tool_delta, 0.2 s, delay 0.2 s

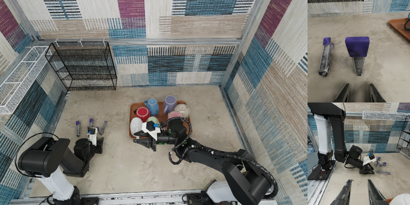R -86 653 340, -100 6 4, 4 0 100, 28. L -330 867 447, 11 47 87, 99 1 -12, 35. Camera 883, -1 77 64, 100 2 0

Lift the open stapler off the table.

R500500500500500500501 L512499499500510500501
